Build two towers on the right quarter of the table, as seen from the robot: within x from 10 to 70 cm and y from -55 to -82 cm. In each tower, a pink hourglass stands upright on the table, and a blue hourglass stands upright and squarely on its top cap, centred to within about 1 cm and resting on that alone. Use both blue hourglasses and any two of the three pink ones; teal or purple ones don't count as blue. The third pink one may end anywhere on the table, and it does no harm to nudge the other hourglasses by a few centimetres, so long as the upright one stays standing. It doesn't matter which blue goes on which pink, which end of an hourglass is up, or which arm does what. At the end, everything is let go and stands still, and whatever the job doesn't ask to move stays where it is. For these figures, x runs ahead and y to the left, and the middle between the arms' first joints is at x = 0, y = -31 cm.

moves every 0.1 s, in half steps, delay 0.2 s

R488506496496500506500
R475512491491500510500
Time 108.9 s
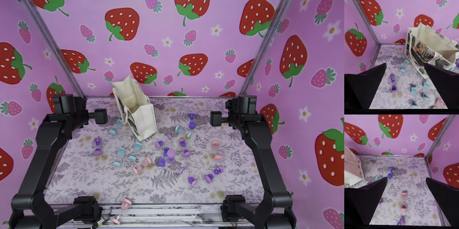C551 R565644370497563578600500504086 L412641369498560580600500503087

R442528480479500523500
R420538472470500533500
R397550464460502540500
R389554459455502539500
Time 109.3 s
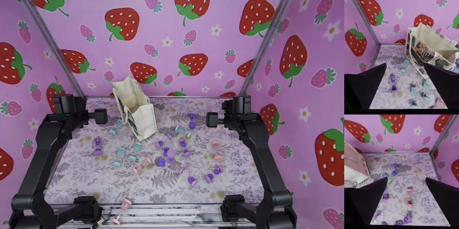C551 R557647367491569571599510503086 L412641369498560580600500503087

R381554457453504534496
R382552459453504528500
R380552460452506521487
R383552461454508519492
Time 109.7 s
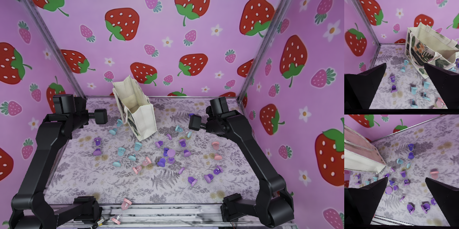C551 R535658359473583548594534493082 L412641369498560580600500503087

R383552461454510514488
R383552461454512510493
R383550461456516503491
R382550459457518500500
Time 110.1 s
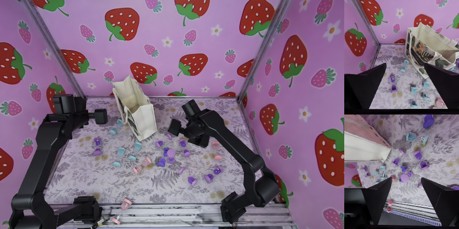C551 R511669351465591522589540476062 L412641369498560580600500503087

R382548459458522497500
R383550461457524494500
R386550462460526490500
R389554460460530486500
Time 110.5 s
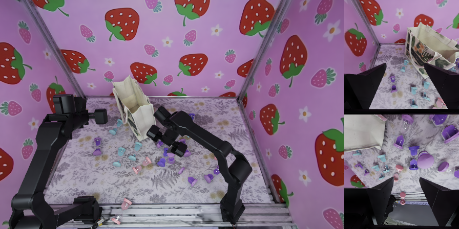C551 R487679343467595498584528453057 L412641369498560580600500503087

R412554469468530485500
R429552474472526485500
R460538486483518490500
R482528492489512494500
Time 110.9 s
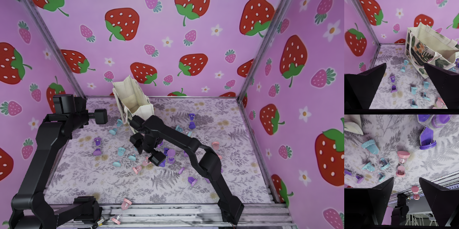C551 R468690335475595481574506433056 L412641369498560580600500503087

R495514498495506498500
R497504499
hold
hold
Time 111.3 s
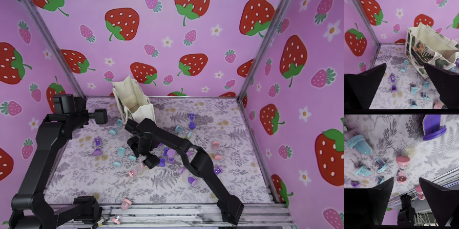C551 R464695334477594476569498428056 L412641369498560580600500503087

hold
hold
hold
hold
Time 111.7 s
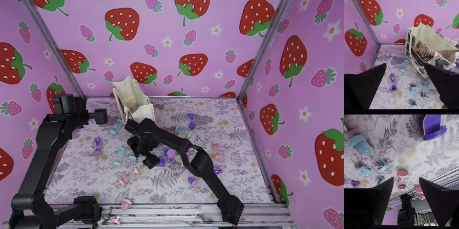C551 R464695334477594476569498428056 L412641369498560580600500503087

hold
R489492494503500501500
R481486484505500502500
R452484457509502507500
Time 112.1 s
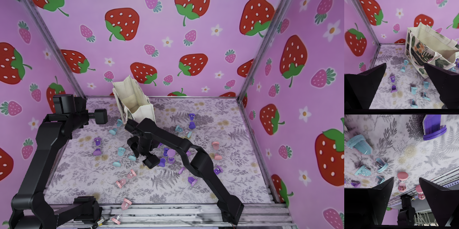C551 R464695334477594476569499428056 L412641369498560580600500503087

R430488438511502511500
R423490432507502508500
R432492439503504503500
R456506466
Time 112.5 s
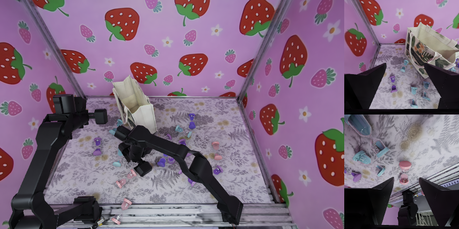C551 R453693324472594482568506427056 L412641369498560580600500503087

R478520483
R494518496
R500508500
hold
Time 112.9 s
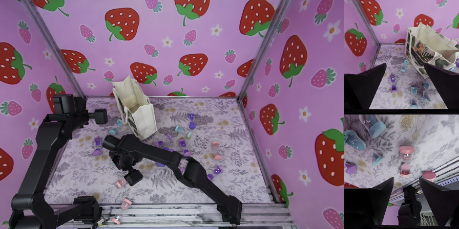C551 R445694318471594483567507426056 L412641369498560580600500503087

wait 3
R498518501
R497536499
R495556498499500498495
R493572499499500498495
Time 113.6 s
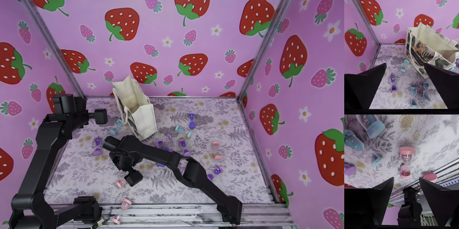C551 R445697318471594483567507426056 L412641369498560580600500503087

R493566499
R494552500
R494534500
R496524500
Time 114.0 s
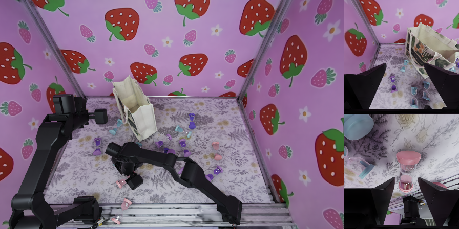C551 R444709317472594483567507426051 L412641369498560580600500503087

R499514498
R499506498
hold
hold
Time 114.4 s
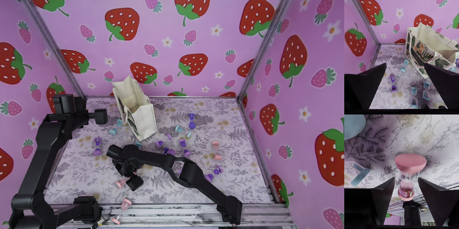C551 R444714318472594483567507426051 L412641369498560580600500503087

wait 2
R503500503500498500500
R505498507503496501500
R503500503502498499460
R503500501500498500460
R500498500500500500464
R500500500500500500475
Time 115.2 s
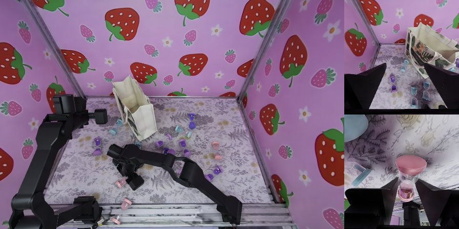C551 R444714318472595483568507427031 L412641369498560580600500503087

R499498498500500500475
R501500497500500500475
R502488499
R504476500
R520450503504498505490
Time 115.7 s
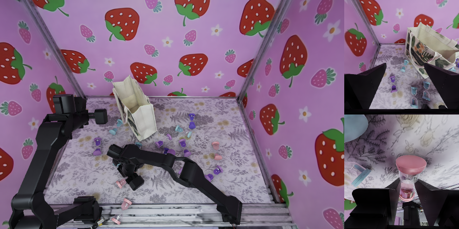C551 R444713318472595483568507427025 L412641369498560580600500503087

R532432504507496508490
R563418511517490510490
R588412516525486514490
R608422523530484516490
